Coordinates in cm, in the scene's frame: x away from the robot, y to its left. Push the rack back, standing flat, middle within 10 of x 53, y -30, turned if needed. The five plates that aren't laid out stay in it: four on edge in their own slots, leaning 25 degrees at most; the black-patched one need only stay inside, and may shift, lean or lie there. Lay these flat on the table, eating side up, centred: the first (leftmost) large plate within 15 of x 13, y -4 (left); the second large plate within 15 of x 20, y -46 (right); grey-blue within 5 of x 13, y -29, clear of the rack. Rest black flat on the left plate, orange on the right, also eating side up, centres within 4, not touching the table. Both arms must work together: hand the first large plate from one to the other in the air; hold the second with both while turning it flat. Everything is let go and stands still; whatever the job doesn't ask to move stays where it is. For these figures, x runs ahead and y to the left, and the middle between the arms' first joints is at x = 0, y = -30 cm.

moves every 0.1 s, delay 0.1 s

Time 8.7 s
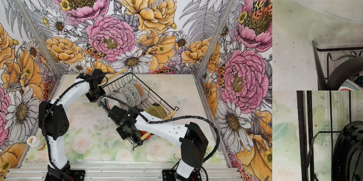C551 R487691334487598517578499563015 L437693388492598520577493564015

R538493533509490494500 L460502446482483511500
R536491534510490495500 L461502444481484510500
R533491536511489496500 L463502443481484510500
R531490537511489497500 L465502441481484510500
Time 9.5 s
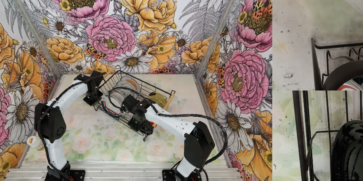C551 R498691345486598514557497582015 L435693381492599514557493582015

R522486547514489500500 L473502437479486508500
R519486549514488500500 L474502436479486508500
R516485551514488500500 L476502436479486508500
R514486553515488501500 L478501436479487507500
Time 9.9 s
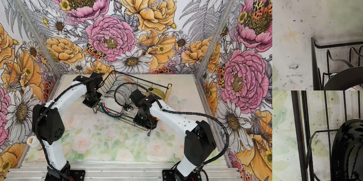C551 R504691350484598512545496589015 L435693376493599511545494589015

R512485555515487501500 L480501436479487507500
R510485556516487502500 L481501436479487506500
R509485557516487502500 L483501436479487506500
R508485558516487502500 L483501437479487506500
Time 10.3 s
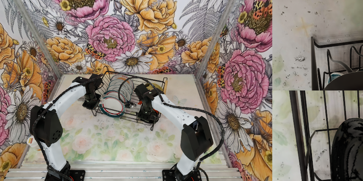C551 R508690357484598510532495595015 L435693372494600508533494594015

R506485558516487502500 L485501437480487505500
R505485558516486503500 L487500437480487505500
R504486560516485503500 L489500436480487504500
R503486562516484504500 L491500437480486503500
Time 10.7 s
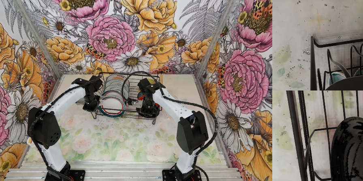C551 R511690365484598508518495598015 L436693368496600506520495598015

R500486553516488504500 L489501441480490504500
R498486544516493505500 L487501445481494505500
R496486535516497506500 L485501449481497505500
R495487531514499506500 L485501451482499506500
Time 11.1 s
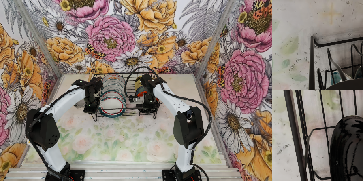C551 R512690371484598508507493599015 L437692366497600504511496599015

R495487531514500506500 L484501452482500506500
R495487531514501506500 L484501452482501506500
R496487531514501506500 L484501452482501506500
R495487531513501506500 L485501452482501506500
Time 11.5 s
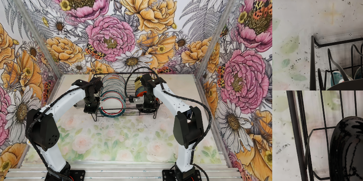C551 R512690371484598508506493600015 L437692366497600504510496599015

R495487531513501506500 L485501452482501506500
R496488527512501506521 L486501457484501505521
R497490524510501505521 L488501463486501504521
R499491512506501503512 L493497479492501502512
R501492498500500501500 L499493497500500500500
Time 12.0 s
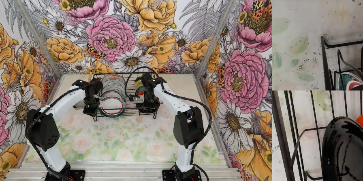C551 R512690373484598512507489599035 L437693363496600500510500599035

R503483493498500500500 L501481502504500499500
R505473488496500500500 L503470508508500497500
R499465491498501505500 L502461502512506498500
R493463494499503510500 L500457494514511499500
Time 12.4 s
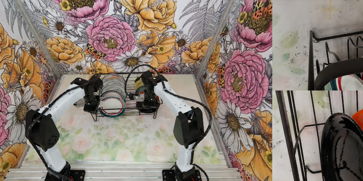C551 R512683373484598513507488599035 L439687367499600508510492599036

R475470501500505519500 L498456488520521501500
R460474506501507527500 L497458488525529503500
R444481513501509533500 L496466489530536505514
R434484521501510538500 L497473493533540507514
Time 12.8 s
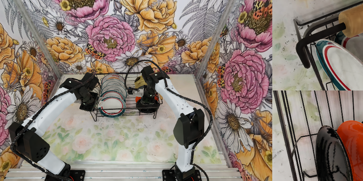C551 R506676377471594518516486598035 L440673362507595529532470590042

R432489521500508537500 L500475498536542507508
R434496520498507534500 L504473502539543507500
R449500516497504527500 L508471503541543506500
R462500512498503521500 L511470503542544505500
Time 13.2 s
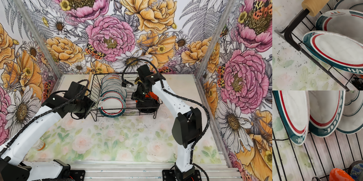C551 R489674383449582524528490596036 L440667358521582553563447557049

R476496506498501515500 L512468502543544505500
R484494502499499511500 L513466502544544505500
R488496499499498509500 L516464499546545505500
R489497498499498508500 L518462496547545506500
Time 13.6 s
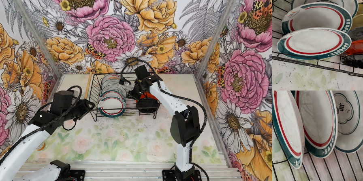C551 R486674385444579526531491595035 L441661356543562566577437508049

R490498497498498507500 L520461493548546507500
R491499496498497506500 L521459490550546508500
R491499496498497506500 L520461487549544508500
R491499496498497506500 L519464484547542508500
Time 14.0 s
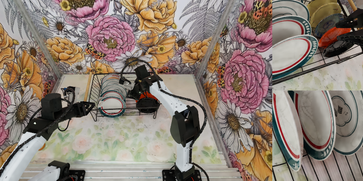C551 R485674386443578526532491594035 L444654355567540563573446457049

R492499496498497506500 L516470484540534506500
R492499496498497506500 L513476486533527505500
R492499496498497506500 L509484490524518503500
R492499496498497506500 L505490493517511502500
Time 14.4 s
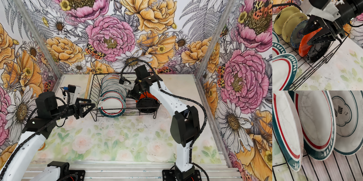C551 R485674386443578526532491595035 L447647352581527552558465427049

R492499496498497506500 L502493496512507501500
R493500496498498505500 L501495497510504501500
R495500497499498504500 L500496498508503500500
R497500499 L499496499508502500500
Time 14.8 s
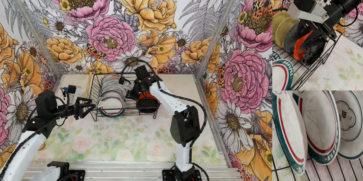C551 R484674385440576524530494595036 L448646352583525550555468423049

R498499500 L499496499508502500500
L499497499507502500500
L499498499507502500500
L499498499507502500500
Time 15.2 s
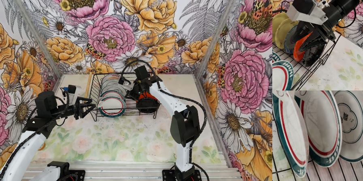C551 R483674385439575524529494595035 L448646352584524549555469422049

L499498499507502500500
L499499499506502501500
L499499499506501501500
L499499499506501501500
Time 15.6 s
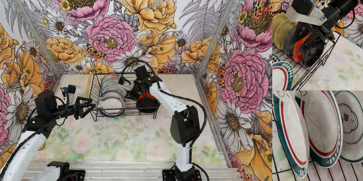C551 R483674385438575523529495595036 L448646352584524549555469422049

L498499499506501500500
L498499499506501500500
L499499499506501500500
L499499499506501500500
L498499499506501500500
L498499499506501500500
L498499499506501500500
L499499498506501500500
L499499499506501500500
L498499499506501500500
L498498499506501500500
L499498498506501500500
R498501499 L499498498506501500500
R496503498 L498498499506501500500
R489510498502500501500 L499498499506501500500
R482514497503499501500 L499498498506501500500
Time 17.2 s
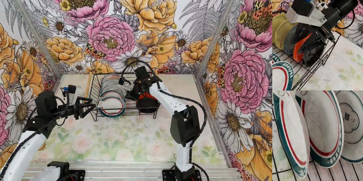C551 R483676385438575523529495596036 L448646352584524549555470422049

R475519499503499502500 L499498498506501500500
R471519504504500502500 L499498499506501500500
R473521511504502501500 L498498499506501500500
R476527514503503500500 L498498498506501500500
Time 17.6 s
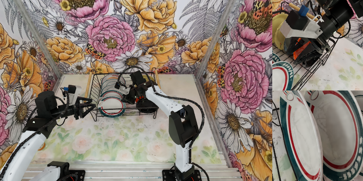C551 R474681383435573522526494596036 L448646352584524549555470422049

R483525514502503499500 L499498498506501500500
R488519512502503498500 L499498498506501500500
R493511510502503499500 L499498499506501500500
R495506508502503499500 L499498498506501500500
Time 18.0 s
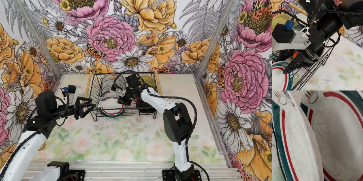C551 R470687385435573522526494596036 L448646352584524549555470422049

R496503507502502499464 L498498498506501500500
R497504506501502498464 L499498499506501500500
R498505505501502498485 L499498499506501500500
R497505502 L498498498506501500500
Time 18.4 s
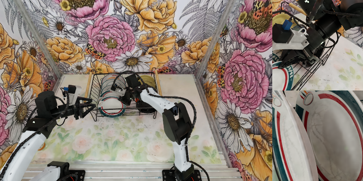C551 R470687386436573524527492596004 L448646352584524549555470422049

R497504502 L499498498506501500500
R497504502 L499498498506501500500
R496502502 L499498499506501500500
R495499503501501500497 L499498498506501500500
R494488504502501502497 L498498498506501500500
R492477506503500504497 L499498499506501500500
R491460507504500505497 L499498498506501500500
R490443508505500507497 L499498498506501500500
R492426508506500509497 L499498499506501500500
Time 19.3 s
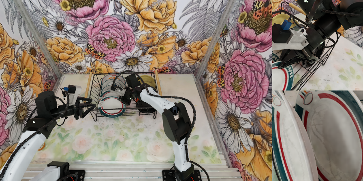C551 R470687386437574523527493596004 L448646352584524549555470422049

R493408508507501512497 L498498499506501500500
R497392504507503519497 L499498498506501500500
R501388494504503525497 L499498498506501500500
R514402482500504528497 L499498499506501500500
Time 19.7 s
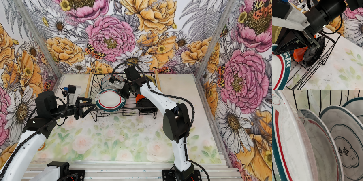C551 R469668389431567528530491595004 L448646352584524549555470422049

R521409479498506530497 L499498498506501500500
R530420476498509532497 L498498498506501500500
R533427477500511533497 L499498499506501500500
R541440475501513533497 L499498498506501500500
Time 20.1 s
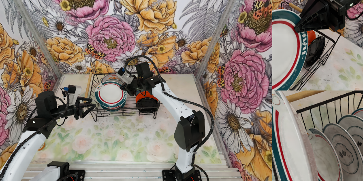C551 R480653381421553531541508591004 L448646352584524549555470422049

R545449475503514532497 L499498498506501500500
R542458471505514529497 L498498499506501500500
R535462469507512527497 L499498498506501500500
R520465469509508523497 L499498498506501500500
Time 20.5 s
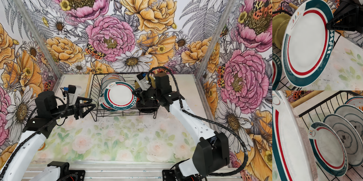C551 R497653371419539544555524580004 L448646352584524549555470422049

R511467471509505519497 L499498499506501500500
R503467481510502515497 L499498499506501500500
R501468489510502512497 L499498499506501500500
R498467496511501509497 L498498499506501500500
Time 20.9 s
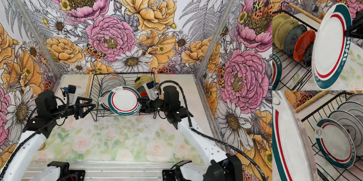C551 R500653362418530548556531577004 L448646352584524549555470422049

R497468499510500507497 L498498498506501500500
R497468501511500506497 L499498498505501500500
R497468501511500506497 L499497498505501500500
R497469501511500506497 L499497498505501500500
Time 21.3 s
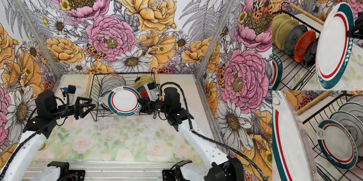C551 R500653362417529548556532577004 L448646352584523550555470422049

R497469501511500506497 L499497498505501500500
R498470501511500505497 L499498498505501501500
R498470501511500505497 L499498498505501501500
R498470500511500505497 L500498498504501500500
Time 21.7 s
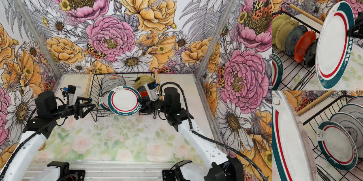C551 R500653362417529548556532577004 L448646352584523550555471421049

R498470500510500505497 L500498498503501500500
R498470500510500505497 L500498498503501500500
R498471500511500505497 L499498498503501500500
R498471500511500505497 L499498498503501500500
R498471500511500505497 L499498498503501500500
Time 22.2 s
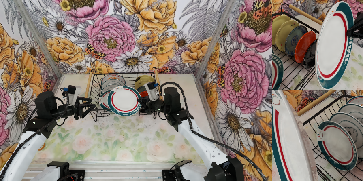C551 R500653362417529548556532577004 L448646352584523550554471421049

R498470501511500505497 L500499498503501500500
R497470501511500505497 L500499499503501500500
R498471501510500505497
R498475501509500504497
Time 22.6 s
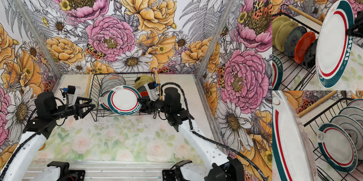C551 R500651362417527549555531577004 L448646351584522549554472421049

R498476501508500504497
R498476501508500504497
R498476501508500504497
R498476501508500504497
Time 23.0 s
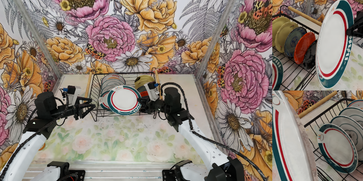C551 R500651362417527549555531577004 L448646352584522549554473420049

R498476501508500504497
R498477501508500504497
R499481502507500503497
R499487502505500502497
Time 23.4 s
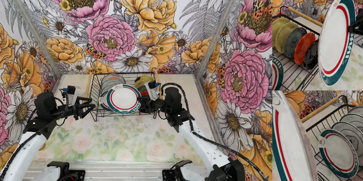C551 R500648362416522550554529579004 L448645351584521549553474420049

R500491502
R500493502
R500494501
R500494501
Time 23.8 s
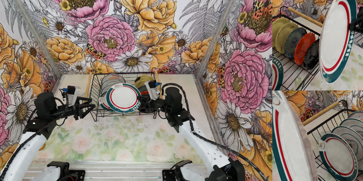C551 R500647362416521550554528579004 L448645351584521549553474420049

R500494501 L503500502
R500494501 L506501504
R500494501 L515503509498500499500
R500494501 L523505516497499498500
R500494501 L530508523496498497500
R500495501 L532508528496496497500
